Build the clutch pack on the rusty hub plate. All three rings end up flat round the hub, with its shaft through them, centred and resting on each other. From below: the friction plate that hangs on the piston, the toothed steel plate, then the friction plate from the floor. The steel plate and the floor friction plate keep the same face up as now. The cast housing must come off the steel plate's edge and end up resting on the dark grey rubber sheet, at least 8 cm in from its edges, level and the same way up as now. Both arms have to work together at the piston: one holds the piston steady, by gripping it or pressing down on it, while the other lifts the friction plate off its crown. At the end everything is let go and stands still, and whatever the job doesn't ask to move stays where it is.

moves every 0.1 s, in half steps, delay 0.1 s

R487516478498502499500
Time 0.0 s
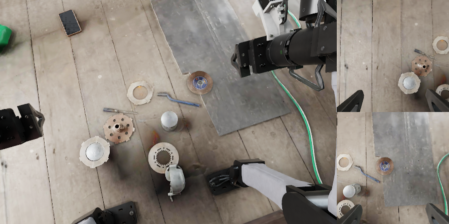C572 R549600316486587548596501527092 L418603277486589543595500530092

R473532456496506499500
R474528454498506499500
R474518450502510501493
R476518451502512501493
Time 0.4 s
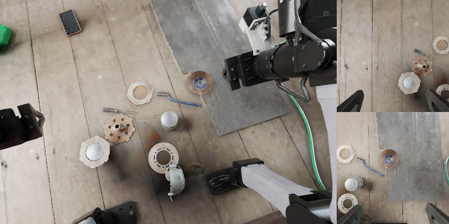C572 R545605309486589543596501528090 L418603277486589543595500530092

R469530446497510501500
R473534441494512500500
R480536437492514497500
R482538432491516497500
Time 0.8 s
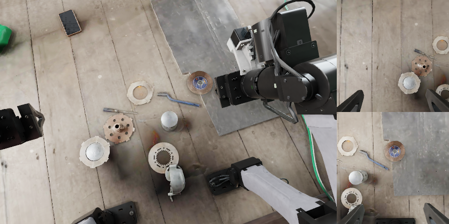C572 R538612299487591539596501529086 L418603277486589543595500530092

R493530442491516497500
R492532442491516497492
R487538436489518496492
R485542431489514496500
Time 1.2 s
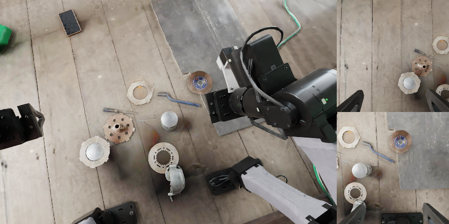C572 R533618291488593535596502528079 L418603277486589543595500530092

R486542429489518496500
R489544432491520497500
R489542436491520495500
R489544438488522491500
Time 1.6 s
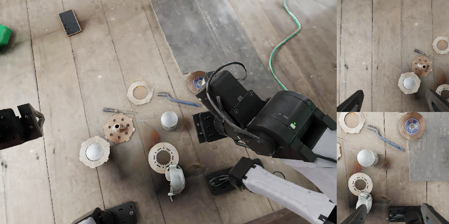C572 R527625280489595529596502528079 L418603277486589543595500530092

R488544440487522489500
R488548440484522486500
R483550441483520487500
R478548439482520491500
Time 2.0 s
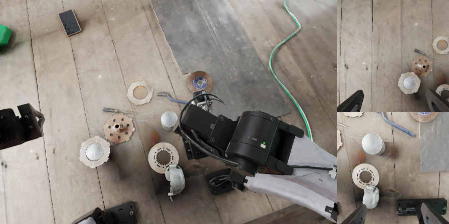C572 R520633269494598521597500525079 L418603277486589543595500530092

R470546436482518496500
R477530451487518502500
R474534450485516501500
R472538443483516500500
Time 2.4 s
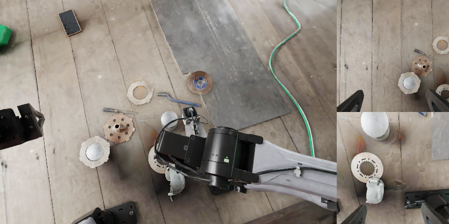C572 R516638262495599516598501521079 L418603277486589543595500530092

R466548430480512497500
R467550428478514496500
R471544434479514494500
R476538442481514495500
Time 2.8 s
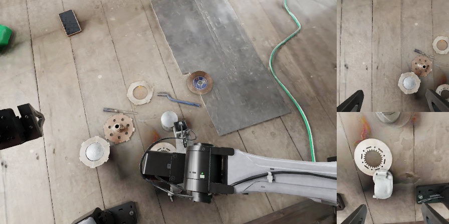C572 R510645252497600507598501519079 L418603277486589543595500530092

R482532451482512496500
R490524462487510495500
R498524471489508494500
R502524477493506495500
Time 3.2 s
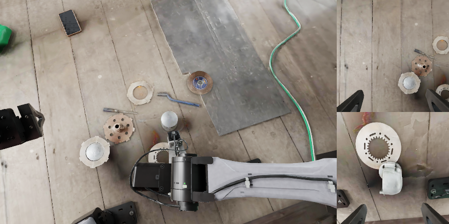C572 R506649246497600501599502516079 L418603277486589543595500530092

R505526481496506494500
R506524483496504494500
R506522485496504494500
R505522487496504494500
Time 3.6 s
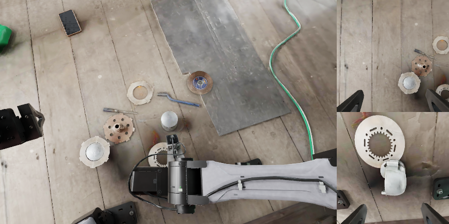C572 R505652245497600501599503515079 L418603277486589543595500530092

R506522485498502495500
R507518486498502493500
R510512489498502493500
R513508494498504493500
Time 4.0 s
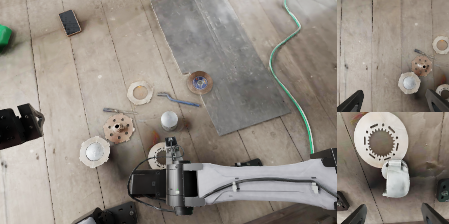C572 R504654244497600501599503515079 L418603277486589543595500530092

R515506495498504493500
R515506495498502493500
R517506495498502493500
R517506495498502493500
R517506495498502493500
R517504495498502493500
R517504495498502493500
R517504495498502493500
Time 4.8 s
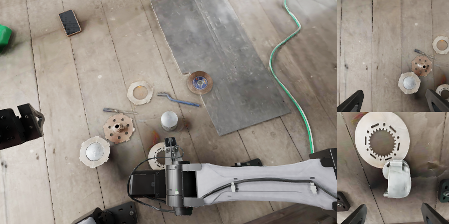C572 R504654244497600501599503515079 L418603277486589543595500530092

R517504495498502493500
R517504495498502493500
R515504495498502493500
R515502495498502493500
R512502496498500493500
R511502498498500493500
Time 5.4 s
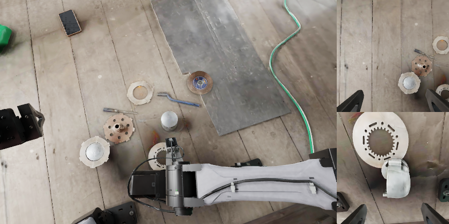C572 R504655243497600500599503514079 L418603277486589543595500530092

R511502498498500493500
R511502498498500493500
R511502498500500494500
R513502498500500494500
R513500500
R513500500
R511500500
R511500500
R515526495499492496500
R517554489499484496500
R512568490499484497500
R495562492499488504500
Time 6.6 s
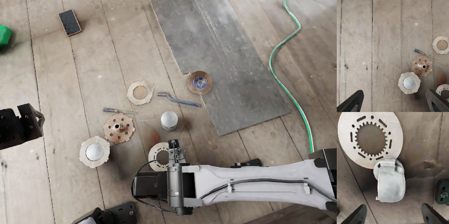C572 R509662242503600500599497517079 L418603277486589543595500530092

R481554495499492508500
R478554496498492510500
R480536497499492508500
R480518497499492508500
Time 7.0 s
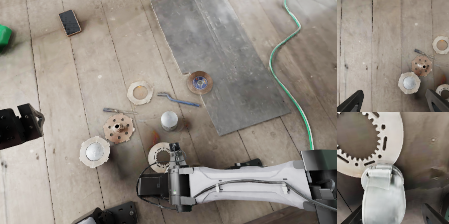C572 R510670242503600499598497518079 L418603277486589543595500530092

R479504499499494508495
R485502499500494506495
R490502498501494504490
R492500499501494504490
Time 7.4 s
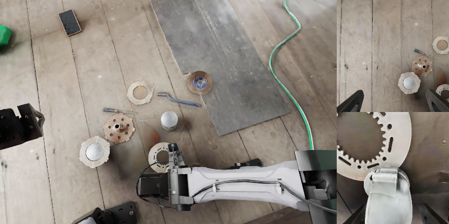C572 R508671242500600499598500518072 L418603277486589543595500530092

R494502498499494502490
R494502498499494502490
R494500498499494502490
R496502499499494502490
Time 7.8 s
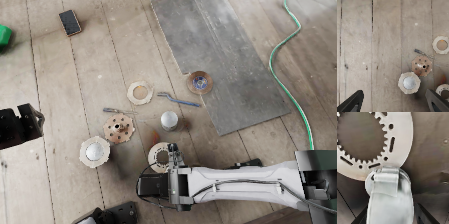C572 R507671242500600499598500518055 L418603277486589543595500530092

R496502499499494502490
R496500499499494502490
R496500499501494503490
R496502499501494503490
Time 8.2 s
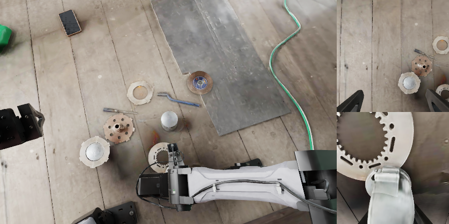C572 R507671242500600499598500518047 L418603277486589543595500530092

R496502501499494502495
R496500501499494502495
R500456511501496503495
R505410521501498504505
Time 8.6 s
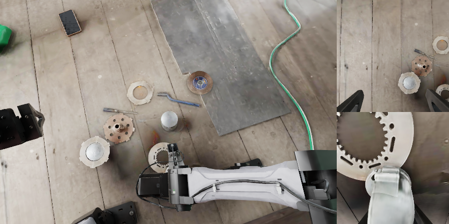C572 R508670242501600499598499518047 L418603277486589543595500530092

R523412541501496503500
R540430559501494503500
R568468570500492494500
R563486549500488489500
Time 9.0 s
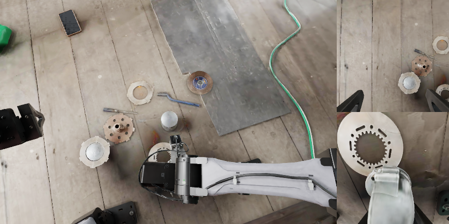C572 R511661251497600499599503515047 L418603277486589543595500530092

R561492548499484491500
R557492555499482496500
R555490565501486498500
R558490568501484498500
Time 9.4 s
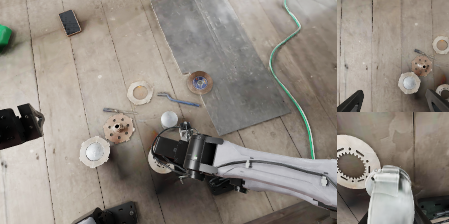C572 R518661259500600498599501515047 L418603277486589543595500530092

R556490567501480498500
R554490567501478498500
R547488570502476501500
R539486574506476502500
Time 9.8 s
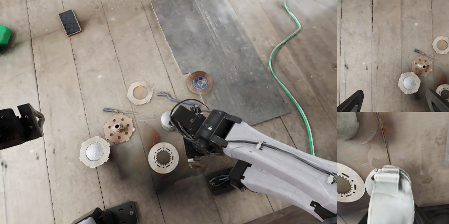C572 R526660271500600498599501515047 L418603277486589543595500530092

R532484582507478505500
R518484568507478505500
R514480578511480506500
R517478587512480507500
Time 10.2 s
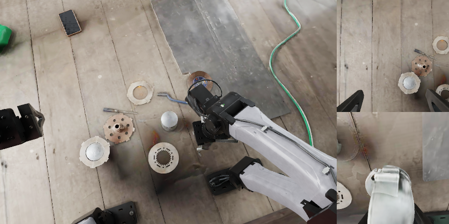C572 R533660280501600496598500520047 L418603277486589543595500530092

R524478603515484506500
R515480587515484506500
R520482586513482505500
R529482589514484503500
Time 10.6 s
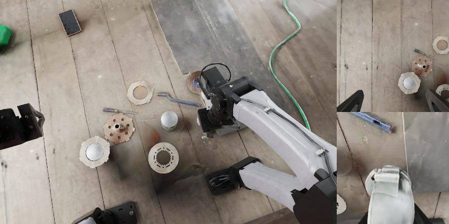C572 R537660289499600496598501522047 L418603277486589543595500530092

R541482602512486502500
R527482582514486503500
R528482581515484501500
R533484585513486500500
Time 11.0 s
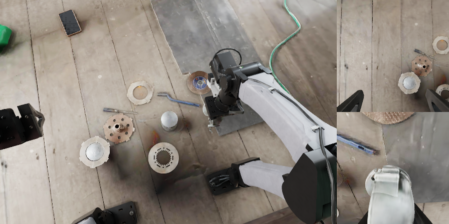C572 R542660299499600497597502524047 L418603277486589543595500530092

R544484599513488500500
R556484604509488499500
R560482599504486499500
R551482581503486499500
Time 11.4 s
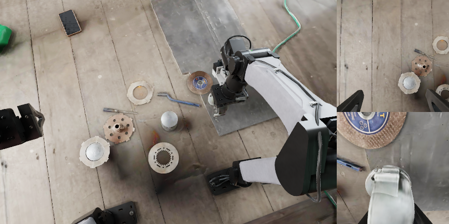C572 R550660312498600497597502525047 L418603277486589543595500530092

R550484574501486498500
R550486567501486498500
R552486572501488498500
R557492578501488498500
